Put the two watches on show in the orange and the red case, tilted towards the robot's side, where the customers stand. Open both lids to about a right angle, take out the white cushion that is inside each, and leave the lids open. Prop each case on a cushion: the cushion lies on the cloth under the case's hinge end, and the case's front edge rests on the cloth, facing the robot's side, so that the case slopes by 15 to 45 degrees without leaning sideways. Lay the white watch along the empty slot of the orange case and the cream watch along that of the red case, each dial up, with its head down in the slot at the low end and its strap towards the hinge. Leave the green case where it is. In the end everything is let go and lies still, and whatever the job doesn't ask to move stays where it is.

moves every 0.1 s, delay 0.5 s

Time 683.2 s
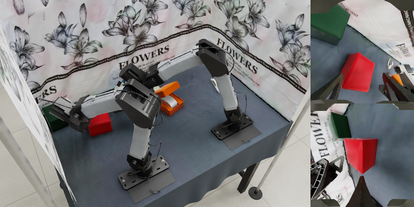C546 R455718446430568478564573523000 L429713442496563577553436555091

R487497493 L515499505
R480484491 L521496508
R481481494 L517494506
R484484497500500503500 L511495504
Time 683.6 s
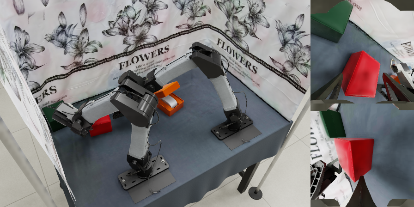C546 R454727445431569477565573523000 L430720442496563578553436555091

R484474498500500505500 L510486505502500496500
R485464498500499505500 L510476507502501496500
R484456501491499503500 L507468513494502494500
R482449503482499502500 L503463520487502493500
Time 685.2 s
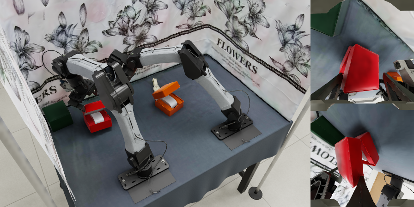C546 R448713455447559439583551478000 L429710454514598516545479587092

R522474511499498507500 L471485494503501501500
R517467512500498510500 L475484497503502503500
R511470506500498509500 L484490499502502503500
R507477502499498507500 L490494500501502503500
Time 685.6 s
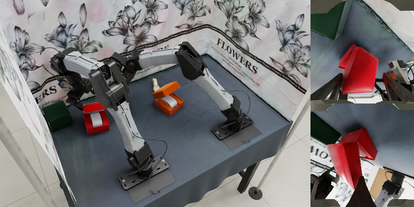C546 R451719453451555432586545475000 L424710455518597513541480589092

R504480501499498506500 L494496500
R502480502499498506500 L494495500
R502479502499499506500 L494495500
R502479502499499506500 L494495500
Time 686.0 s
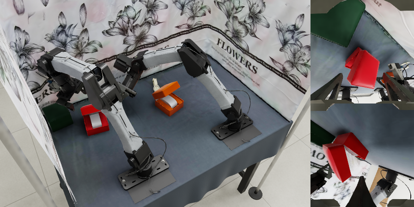C546 R457718456450554432585547475000 L417707453519597516541478589092

R501481502499499505500 L496497499
R500486502500499504500 L497499498
R500494501 L498500498
R500498500 L498500498
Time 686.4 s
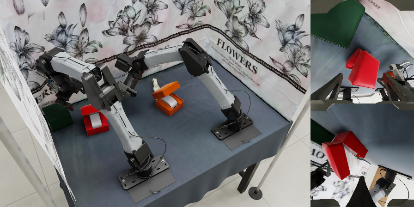C546 R458717455450553431585547475000 L417707453518597516542478588092

R499498500 L499500498
hold
R499498501
R499498501
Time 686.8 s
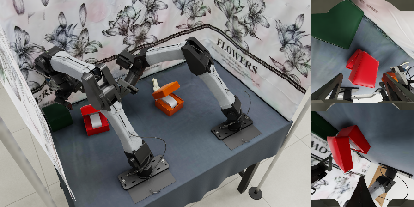C546 R458713456449551431583551476000 L416706453517597516542477588092

R498498501
R498498501
R499499501
hold
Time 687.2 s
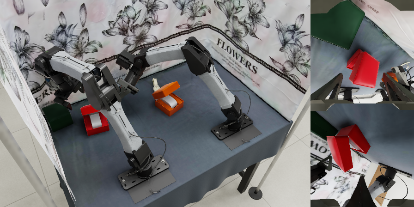C546 R458713456449551430583550476000 L416706453517597516543478588092

hold
R514498499510499500540 L507496493504504505470
R529497497520498500540 L514492486508509511470
R546495494532496501540 L523486477512513516486
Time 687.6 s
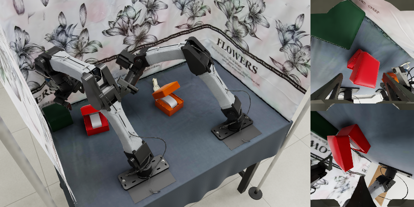C546 R458713456449550430583551476000 L416706453517597516543479588092

R553499493539494501523 L526476474515515521500
R558506493543493499513 L528480473516517522500
R559514494545493497500 L530489473516519521500
R561519499547495496500 L532503475515520520500
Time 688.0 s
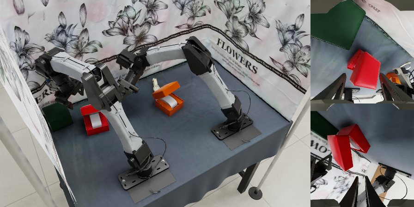C546 R460712456449553432583552478028 L417708452516597516544478587069

R562521504548495496500 L532511477516521520500
R561522511548496497500 L531518481516521520500
R560523517549497497500 L530523484516522520500
R560527522549497496500 L529527488516523520500
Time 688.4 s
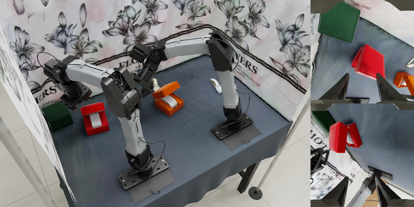C546 R479704453448573456580560506061 L424703442494594532563478575062

R558529526549498496500 L528528490516523519500
R557531531549498496500 L525526496515522517500
R557532534550499496500 L523524501514521516500
R553532537549500496500 L518520510511516511500
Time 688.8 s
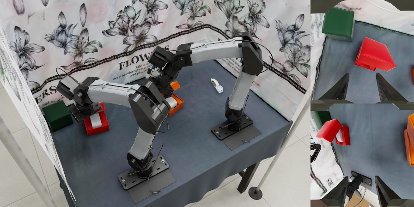C546 R497705451448584485577554534061 L430708434480586547577484562063

R550531538548500496500 L514517515508512506500
R532529537536502495500 L511509513505508502500
R516527535525503494500 L512507509503506499500
R507520525516503493500 L511504507503505499500
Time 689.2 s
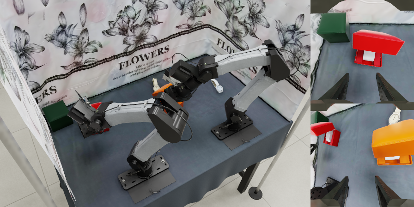C546 R516710454445581519572535559061 L435718428472573562588494547062

R511520515511502490500 L510503506503504499500
R510516509507501491500 L510503506503504499500
R509514507505502493500 L510503505503504499500
R509515507504502494500 L508502504502503499500
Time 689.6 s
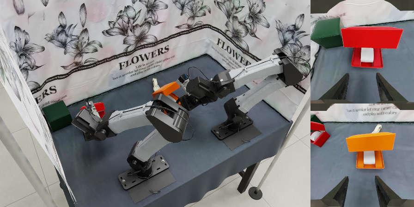C546 R526717463439563548570514570061 L436722430471567568592500539062

R508515506504502494500 L504499503
R507511505503502496500 L502498502
R504506503502502497500
R502503502
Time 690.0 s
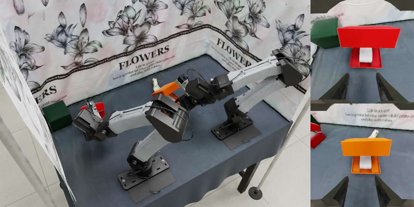C546 R527718466442563551570507571061 L437723431472567569592499538062

hold
hold
hold
hold
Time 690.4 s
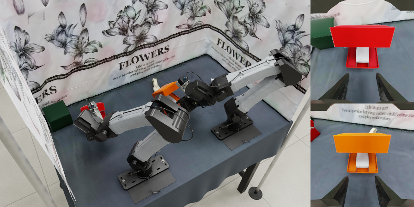C546 R529722467446564554571500570061 L439723432474566571593498536062

R493500504500501500500 L495499510501501500500
R486500510500502500500 L491498519502502500500
R483500515 L490500523501501497500
R481497515 L488498523500498497500
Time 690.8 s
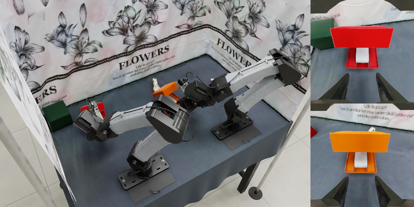C546 R529722468447564555572499570061 L439723432474565571593498536062

R478485513 L484485521500496499500
R475475512499496501500 L482474519500495500500
R473468512499496502500 L481470519500495500500
R473468513499496501500 L481472520499495499500
R473473515499496501500 L482476521499495499500
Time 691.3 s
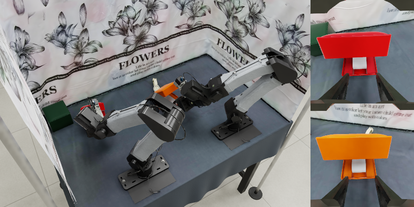C546 R526724473450564559575498566061 L439724439479564574595498530062

R472474518499496501500 L481477523499495500500
R471478519499495501500 L480479525499495500500
R469479520499495502500 L480481526499495500500
R472483517499495502500 L480485527500495500500
